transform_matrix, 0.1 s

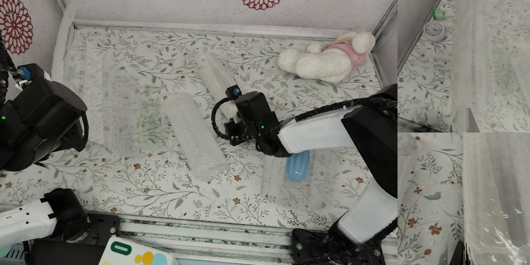R 321 -62 32, 61 33 -72, 49 -87 2, 4. L 151 290 242, 67 17 -73, 30 -95 5, 5. Camera -121 3 692, 52 4 -85, 8 -100 0
right matrix: 0.622 0.495 0.607 0.321 0.369 -0.869 0.330 -0.062 0.691 0.019 -0.723 0.032; gripper: 0.004
left matrix: 0.684 0.296 0.667 0.151 0.248 -0.954 0.169 0.290 0.686 0.050 -0.726 0.242; gripper: 0.005

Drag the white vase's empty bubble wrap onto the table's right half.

right matrix: 0.630 0.502 0.592 0.314 0.376 -0.865 0.333 -0.060 0.680 0.013 -0.733 0.053; gripper: 0.000
left gripper: 0.000
